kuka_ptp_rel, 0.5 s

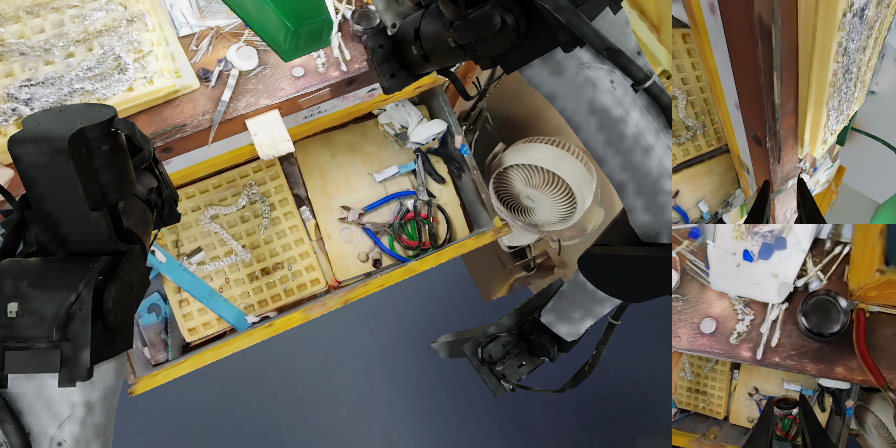R joints 12 105 127 -79 6 10, 421 -237 311, 55 1 -83, 1 -100 -1, 17. L joints -32 110 122 -53 -12 -103, 456 65 321, 75 -21 -62, 61 -12 78, 17. Camera 158 6 756, 25 -17 -95, -54 -84 1

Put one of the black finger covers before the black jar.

R: PTP_REL {A1 -0.43, A2 1.33, A3 -0.97, A4 3.04, A5 0.15, A6 -0.86}
R: GRIP(3.0)
L: GRIP(17.3)
